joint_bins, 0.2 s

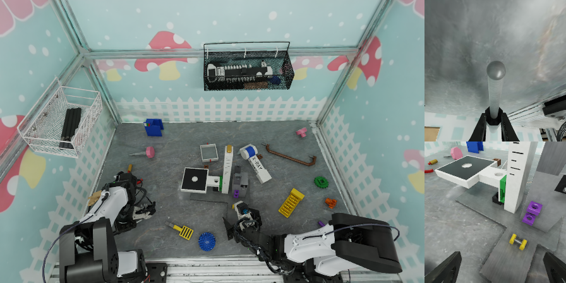R joints 75 82 15 33 43 26, 186 -47 71, 82 40 -42, 44 -90 -1, 95. L joints 9 77 40 -61 -21 70, 147 387 48, -19 33 -93, -88 -48 1, 19. Camera -121 48 892, 63 -1 -77, -1 -100 0

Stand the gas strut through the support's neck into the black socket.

128 128 128 128 128 128 255 128 128 128 128 128 128 0
